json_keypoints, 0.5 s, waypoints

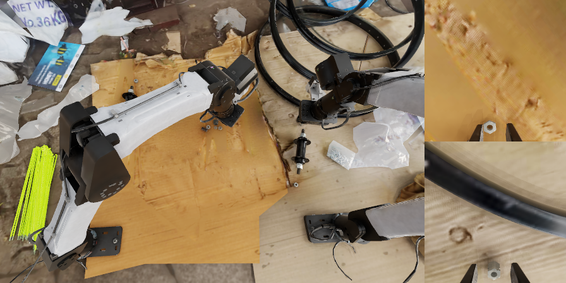R 333 -322 22, 18 -3 -98, -15 -99 0, 31. L 353 -59 33, 21 -20 -96, -66 -75 1, 22. Camera 76 7 547, 35 -2 -94, -5 -100 1
{"right": {"points": [311.3, -319.4, 139.6, 336.9, -297.1, 21.7, 329.4, -347.7, 21.6]}, "left": {"points": [327.0, -35.2, 147.8, 338.9, -74.5, 33.1, 366.7, -42.9, 32.9]}}

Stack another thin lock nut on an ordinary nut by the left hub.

{"right": {"points": [310.3, -318.0, 140.0, 336.5, -295.9, 22.1, 328.8, -347.5, 22.3]}, "left": {"points": [327.3, -34.2, 126.9, 337.4, -70.4, 11.0, 364.6, -38.9, 11.0]}}
